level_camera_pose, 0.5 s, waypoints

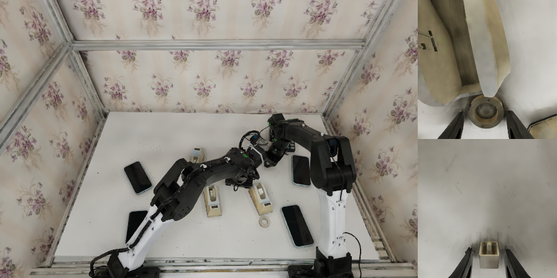R 267 856 577, -10 99 6, 63 2 78, 36. L 125 856 484, 4 95 30, 99 1 -16, 49. Camera 870, 1 77 64, 100 -1 0
R567714394490599506563502578036 L531714371504595530599501484049

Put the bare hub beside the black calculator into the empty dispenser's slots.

R566712395488599509562500578037 L531715371504596529599501484050
